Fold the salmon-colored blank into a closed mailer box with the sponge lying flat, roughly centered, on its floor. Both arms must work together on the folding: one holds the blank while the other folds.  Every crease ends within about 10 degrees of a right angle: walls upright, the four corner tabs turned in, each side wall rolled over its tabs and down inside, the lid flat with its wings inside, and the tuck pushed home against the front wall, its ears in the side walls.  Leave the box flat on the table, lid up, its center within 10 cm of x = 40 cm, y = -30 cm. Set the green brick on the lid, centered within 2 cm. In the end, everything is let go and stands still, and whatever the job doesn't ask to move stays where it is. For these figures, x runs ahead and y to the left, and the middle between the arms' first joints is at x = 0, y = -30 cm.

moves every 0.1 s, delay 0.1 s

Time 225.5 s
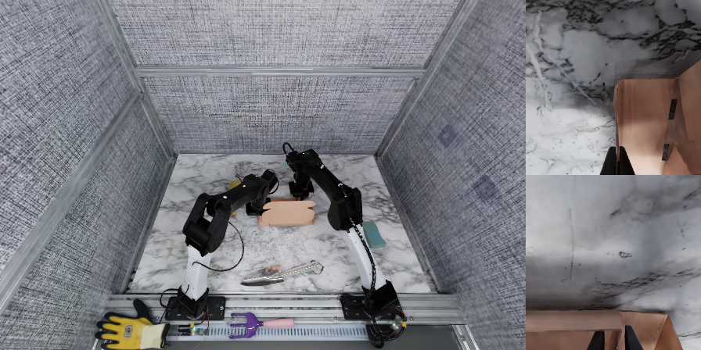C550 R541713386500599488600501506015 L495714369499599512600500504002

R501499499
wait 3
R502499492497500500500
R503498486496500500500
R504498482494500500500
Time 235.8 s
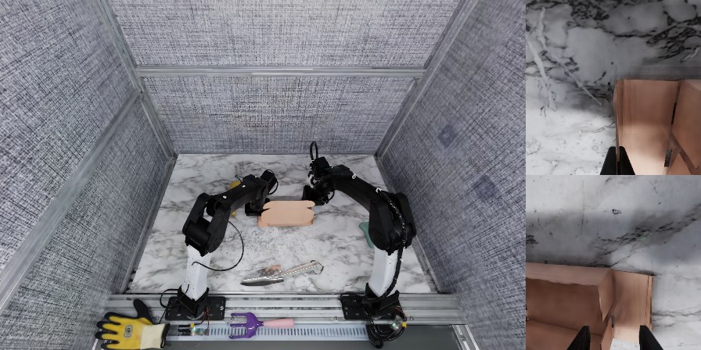C550 R548704376465593510594535501043 L494714369499599512600501504002

R500498493497495527522
R495500496498495526515
R492498497499495521508
R490498499501495516516
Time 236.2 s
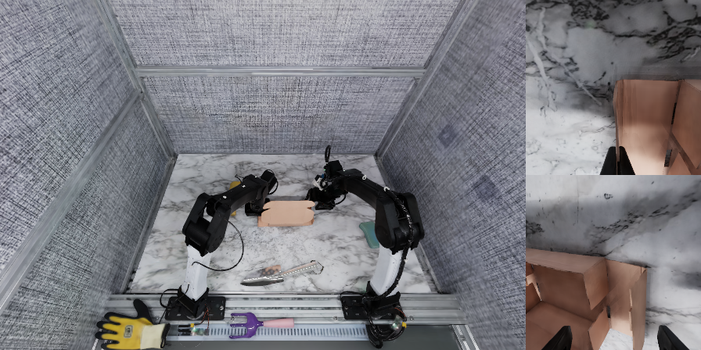C550 R551706375448585506585552500064 L494714369499599512600501504002

R491502499501496512516
R494507497500496509509
R496510497499497507500
R498510499499498507500
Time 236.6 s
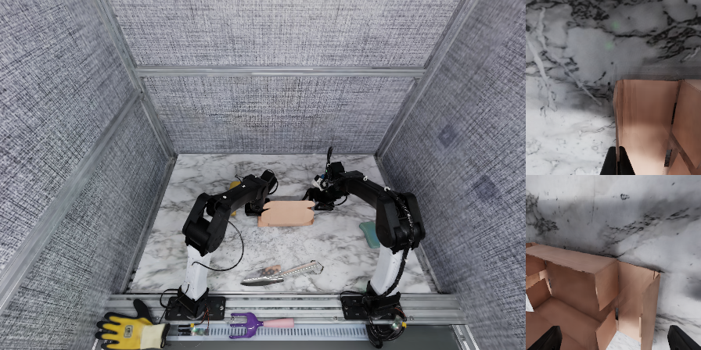C550 R549706375443582507582557503080 L494714369499599512600501504002

R498512498498498506500
R498511497497498506500
R498509497497498505500
R498508496497498505500
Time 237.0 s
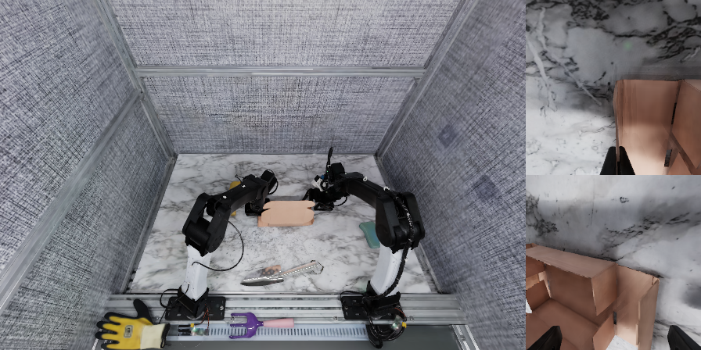C550 R549708375442581507581558504080 L494714369499599512600501504002

R498507496497499505500
R498507496497499505500
R498507496497499505500
R499506497497499504500
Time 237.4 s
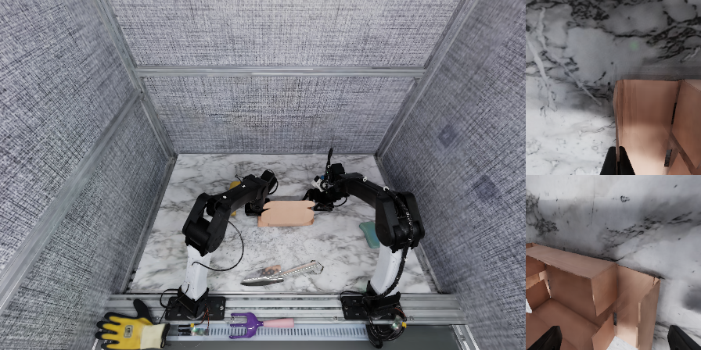C550 R549708375440580506580560504080 L494714369499599512600501504002

R499503498498499502500
R498500499
hold
hold
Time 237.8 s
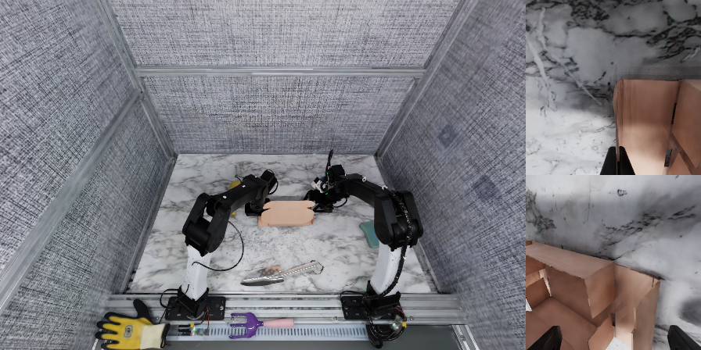C550 R549709375438578505579562503080 L494714369499599512600501504002

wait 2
R499505500
R498510501
R498513501
R499514501
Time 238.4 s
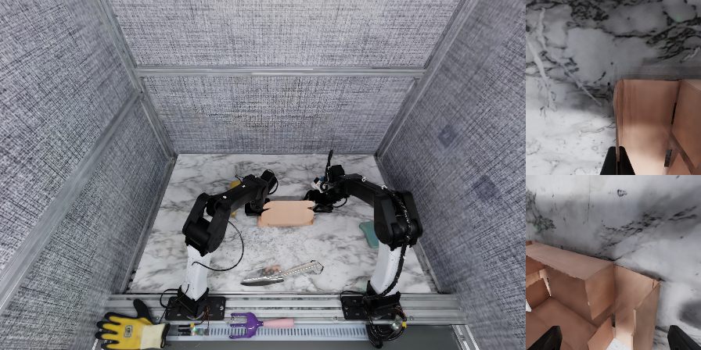C550 R549711375438578504579562503080 L494714369499599512600501504002

R499511500
R498508500
R491505500
R485505499
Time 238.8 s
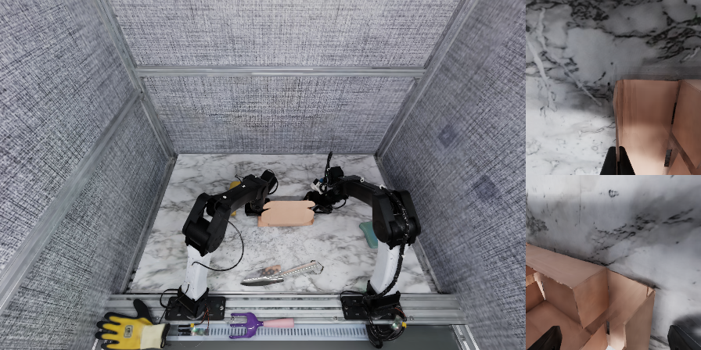C550 R548712375438578505578562503080 L494714369499599512600501504002

R481503498
R481502498
R485497499
R487492500
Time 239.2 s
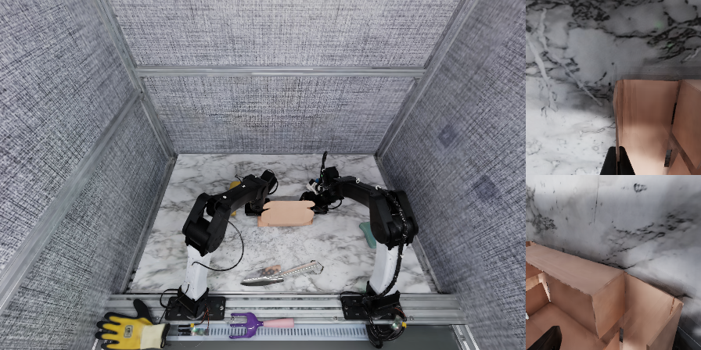C550 R543712374438578504578562504080 L494714369499599512600501504002

R485487502501502496492
R484481503502502493492
R483480504503502491493
R484482504503502489500
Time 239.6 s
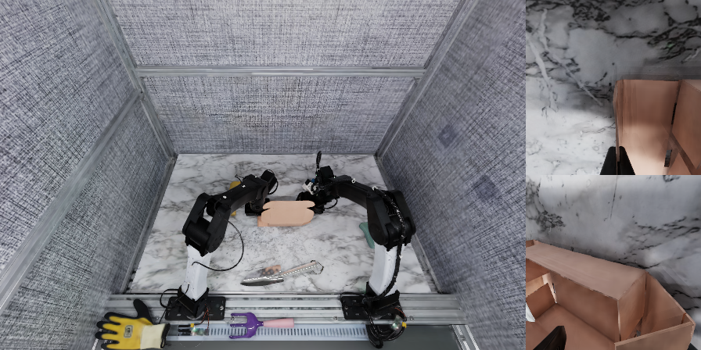C550 R538710373440580502580559504072 L494714369498599512600501504002

R491487503502503489500
R495490504502503490500
R498494504502503493500
R500495504502503495500
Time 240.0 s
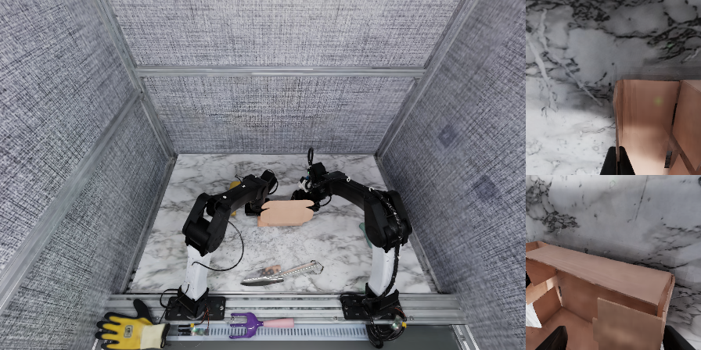C550 R535708373447585503585553505071 L494714369499599512600501504002

R507490503502503490492
R513484502503502483492
R517481501504502478488
R520483499504502475491
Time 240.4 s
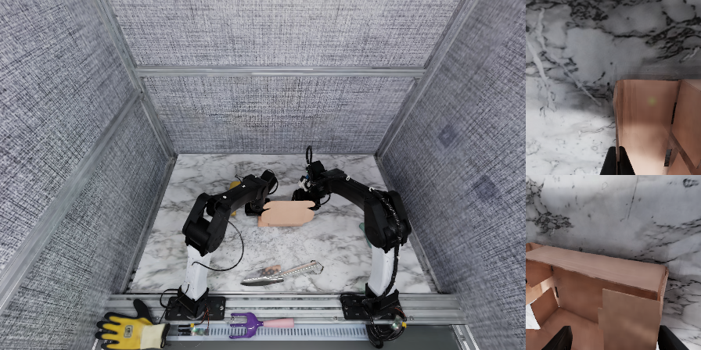C550 R536705374456590504590544505060 L494714369499599512600500504002

R522491496503502475487
R521495495503502475491
R517497497503502481495
R513498500503503487500
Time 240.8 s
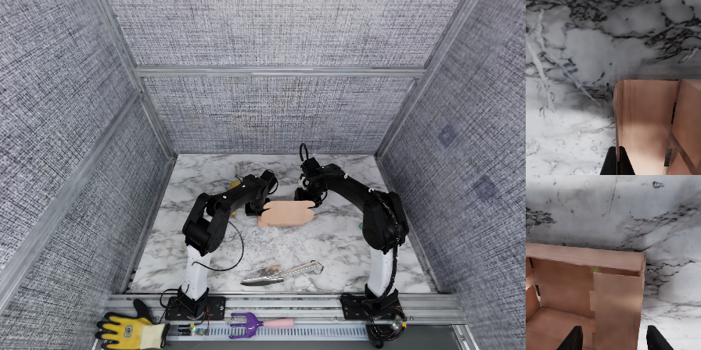C550 R540704372474596505596525507048 L494714369499599512600500504002

R510497502503503492500
R508497504503503494500
R506496504502503495500
R505496503502503496500
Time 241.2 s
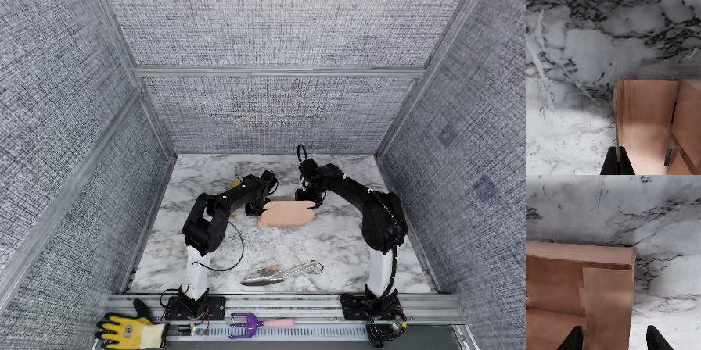C550 R541704372478597505597521506048 L494714369499599512600500504002

R504496503502502497500
R502497502
R500497501
R499497501
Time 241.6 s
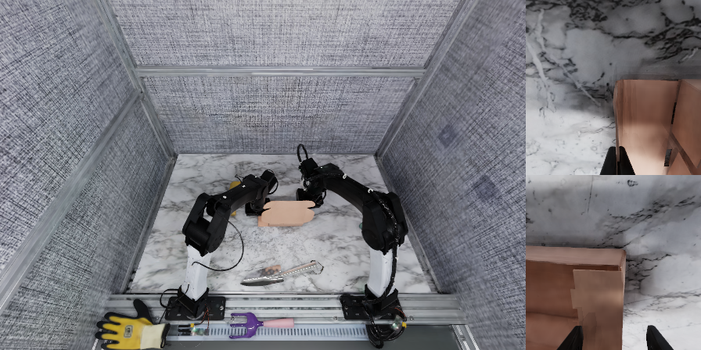C550 R542704372481598507598518505048 L494714369499599512600500504002

R499497501
R499498500
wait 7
R497508500501500499500
R495517501501500498500
R496517501
R500521500500500494500
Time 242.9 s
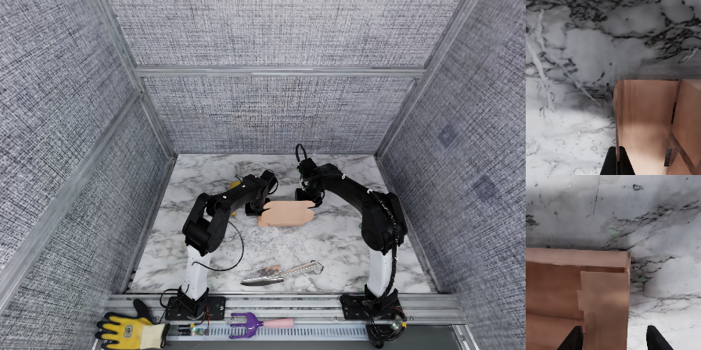C550 R540704373481598509598518506048 L494714369499599512600500504002

R504525499499501491500
R505528499498501489490
R505531499498501488490
R505529500498502488485
